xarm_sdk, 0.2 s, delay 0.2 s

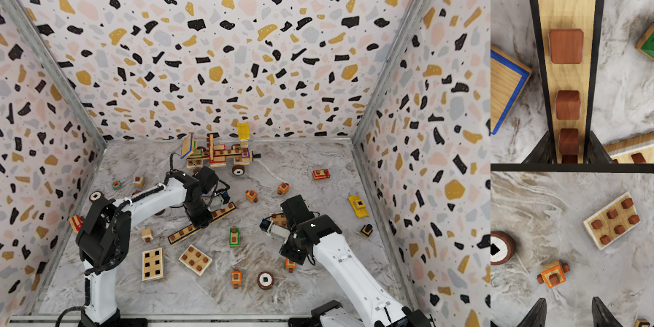R 205 -222 114, 25 10 -96, 86 -47 18, 45. L 327 68 48, 4 -5 -100, -86 -50 -1, 31. Camera -118 -107 907, 63 2 -77, 0 -100 -3
right.set_servo_cartesian([205.5, -222.0, 114.0, 169.4, -12.0, 63.6])
right.set_gripper_position(412)
left.set_servo_cartesian([326.7, 67.8, 47.6, -179.5, -3.4, -59.8])
left.set_gripper_position(281)

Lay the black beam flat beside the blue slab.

right.set_servo_cartesian([202.3, -223.1, 111.8, 170.3, -11.2, 63.1])
left.set_servo_cartesian([319.4, 79.0, 23.0, -180.1, -0.3, -59.8])
left.set_gripper_position(0)
